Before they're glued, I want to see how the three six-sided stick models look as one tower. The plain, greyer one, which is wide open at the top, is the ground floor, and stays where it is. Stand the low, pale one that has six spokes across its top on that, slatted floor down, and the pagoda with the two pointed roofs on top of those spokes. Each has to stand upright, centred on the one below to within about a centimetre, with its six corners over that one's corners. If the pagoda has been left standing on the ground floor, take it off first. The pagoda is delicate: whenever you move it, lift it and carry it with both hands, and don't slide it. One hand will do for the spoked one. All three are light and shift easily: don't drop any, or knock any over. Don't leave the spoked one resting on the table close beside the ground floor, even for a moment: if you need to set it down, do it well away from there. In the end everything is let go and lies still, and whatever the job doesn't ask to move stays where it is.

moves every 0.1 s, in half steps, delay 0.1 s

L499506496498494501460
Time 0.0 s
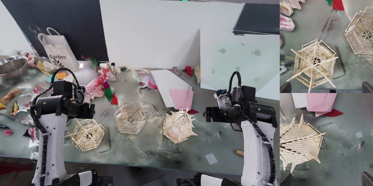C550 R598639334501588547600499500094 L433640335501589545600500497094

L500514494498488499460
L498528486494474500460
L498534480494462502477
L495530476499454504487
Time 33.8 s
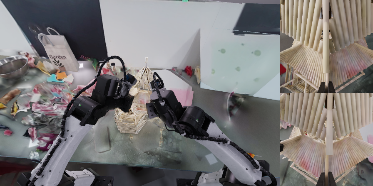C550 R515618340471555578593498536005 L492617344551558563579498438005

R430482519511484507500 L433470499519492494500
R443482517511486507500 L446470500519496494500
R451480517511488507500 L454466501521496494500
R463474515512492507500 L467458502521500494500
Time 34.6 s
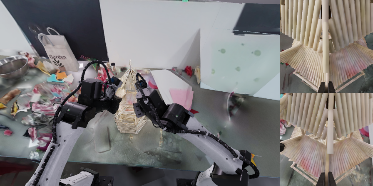C550 R502623343463555575589498545005 L479622345546559566583496445005

R480486510511496509500 L484468501522502498500
R481484508511496509500 L485468500522502498500
R485480507511498507500 L489464499522502498500
R489478505509498508500 L493460496520504496500
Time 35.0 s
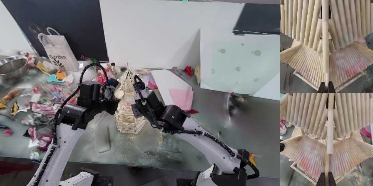C550 R500625344462555575588497547005 L477625345546558567584497446005

R493476504507500508500 L494458495518504497500
R493476504507500508500 L494458495518504497500
R492476502507500508500 L496458495518504497500
R493476504507500508500 L496458495518504497500
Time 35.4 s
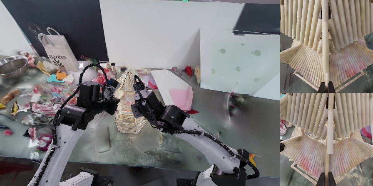C550 R499626344462554575588497547005 L476625346546558568584497446005

R495476504507500508500 L496460495518504497500
R497478503506500507500 L499462496516504497500
R499482502506500505500 L504470499514504498500
R502488501 L508476500510504497500
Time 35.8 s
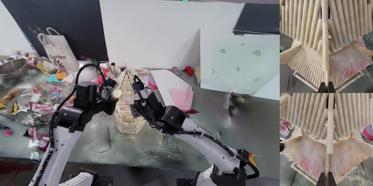C550 R498624344460552575588499548005 L475623345545555570584499446005

R504490501 L510480499507504496500
R504492501 L510484499505504496500
R504494501 L510486499505504496500
R504496501 L508488500
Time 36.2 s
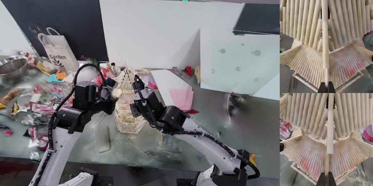C550 R498623344459551576588499548005 L475621345546553571584501446005

L504490501
L504492501
L502494499
L502496499
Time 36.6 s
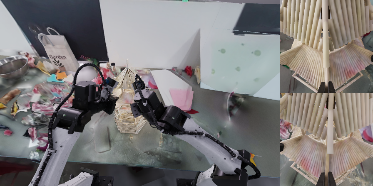C550 R498622344460550577588499547005 L475620345547552572583501445005

L502496499
L502496499
L502496499
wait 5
R502506499502500499500 L502504499502500499500
R504508501504498499500 L502512501504498499500
R506516500506498498500 L504520501506498498500
R506526500506498498500 L504530501506498498500
R503526503 L501532504
R501526504 L500530506
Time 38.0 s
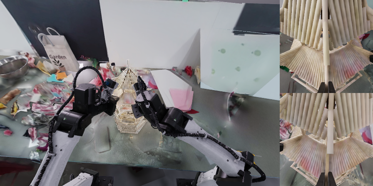C550 R499623344459548577588498548005 L476621345548548573583501444005

R499524504 L498530507
R499524502 L497528505
R499524502 L497530503
R498524501 L497530503
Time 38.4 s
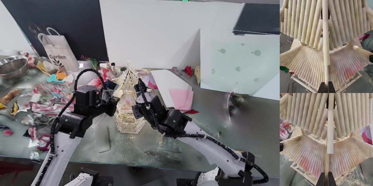C550 R499624344459547578588498548005 L476622345549547574583502444005

R498526501 L497532503497496503500
R498526501 L497532503497496503500
R498522501 L497528503497496503500
R498518501 L496524501497496503500
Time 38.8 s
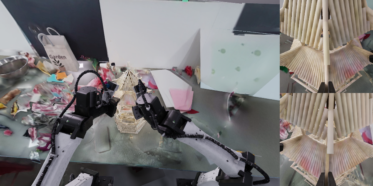C550 R499626345459547578588497548005 L476624345549547574583502444005

R498516501 L496522501497496503500
R498518501 L496522501497496503500
R498516501 L497522503495496506500
R498514501 L497518503495498506500
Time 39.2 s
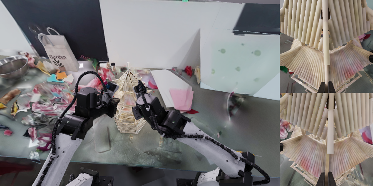C550 R499627345459547578588497548005 L476625345548546574583502445005

R498508501 L496514501
R498506499 L496512501
R499506498 L498512501
R499504498 L498510501
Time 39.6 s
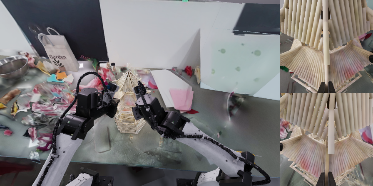C550 R499628345459547578588497548005 L476625345547547575584502445005

L498510501
L498510501
L498510501
L498510501
L498508501
L498508501
L498508501
L500508500
L498506501
L498506501
L500506500
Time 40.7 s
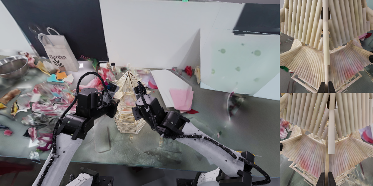C550 R499628345459547578588497548005 L476626345547547574584502445005

L498506501
L498506501
L498506501
L500506500
R502500499503502497500 L500508500499500498500
R499500498505502494500 L498508501501500496500
R502500499507502494500 L498510501503500495500
R502502501506504492500 L501512498505502494500
R500502500507502494500 L499512496
R498502499505500496500 L496510495
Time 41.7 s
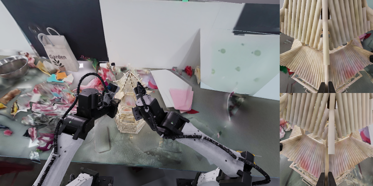C550 R500629345461547579588495546005 L477627346549546574583502444005

R496502501 L494510495
R496502501 L494508495
R496502501504498499537 L494508493499498498537
R496502499502498499537 L494508493499498498537
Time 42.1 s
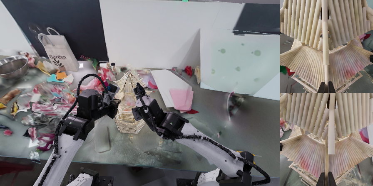C550 R500629345462547580589493546012 L477627346550545574583502444012

R496496499502498501521 L494508493499498496522
R496490499 L494506495
R496490499 L495504497
R496490499
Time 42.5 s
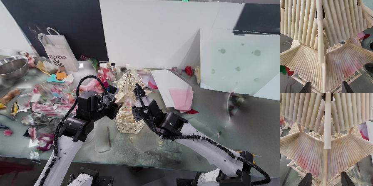C550 R500630345463548579588492546041 L477628345550544575582502443041

R494490500 L498504501
R499484490 L493498492
R504478480 L486490481
R513470467 L480484468
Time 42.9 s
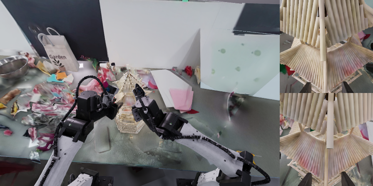C550 R500630344462548579588492547041 L476628345550544575583502444041

R523464458 L477482457
R533462450 L474482447494502502500
R535470450 L473480445492502502500
R535478456498506499500 L476476449495504504500
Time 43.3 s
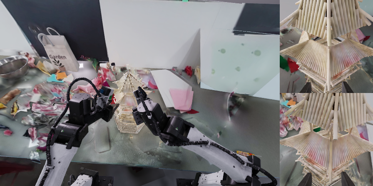C550 R501625338459545580587492549041 L471624340549542577584501446041

R529488471496506499500 L487484458495504504500
R526490475496506499500 L491490463493506504500
R525486478496506501500 L492494467493506504500
R522482477497506503500 L491492469495504504500
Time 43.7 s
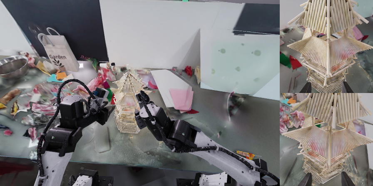C550 R504623333461546580587490549041 L468621335549542577584500446041

R523478479497506505500 L493490469495504504500
R521474481498506507500 L495490468497504503500
R521472481498506507500 L493488471497504503500
R521470481498506507500 L494490473497504503500
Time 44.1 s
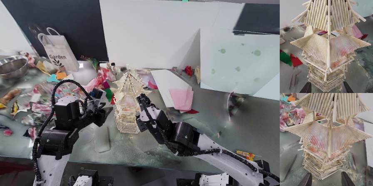C550 R505623330461547579587489549041 L466620333549543576584500446041

R520470484498506509500 L495490476497504503500
R517472489498506509500 L500494479497506503500
R517476493498506509500 L501496483497506503500
R513478496500506506500 L504498484497504503500
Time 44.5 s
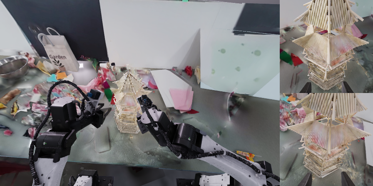C550 R506622328462547579587489548041 L465619331549543576584500446041

R511480497500504506500 L502496487
R511478497500504506500 L502496487
R510482497500504506500 L503496489
R508486498500504506500 L503498491
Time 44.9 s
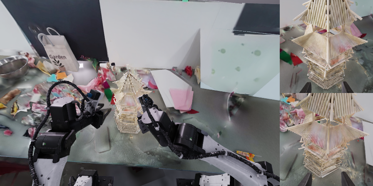C550 R507620328462547580588490547041 L465619330549543576584500446041

R504496499 L503500495
L501504498
hold
hold
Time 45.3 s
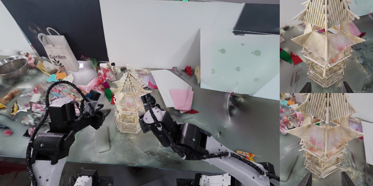C550 R508619328462546580588493546041 L465618329549544575584500445041

hold
hold
hold
hold
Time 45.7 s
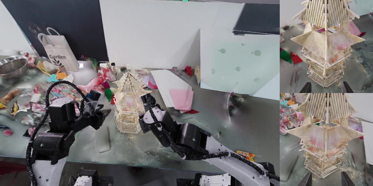C550 R508619328462546580588493546041 L465619329549544575584500445041

hold
hold
hold
hold
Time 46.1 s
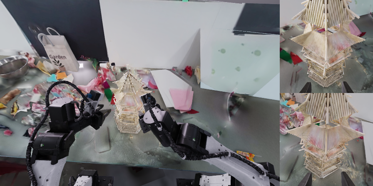C550 R508619328462546580588493546041 L465619329549544575584500445041

hold
hold
hold
hold
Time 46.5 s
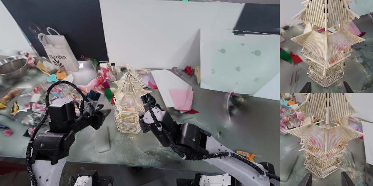C550 R508619328462546580588493546041 L465619329549544575584500445041

done
